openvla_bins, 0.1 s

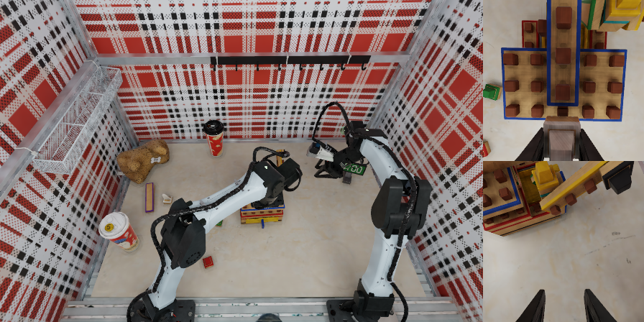R 288 38 928, -55 41 73, 26 -75 62, 39. L 77 136 845, -2 33 94, 100 -6 4, 31. Camera 899, -1 -64 -77

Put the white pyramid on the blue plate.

128 128 128 128 128 128 104 128 130 130 128 128 128 48
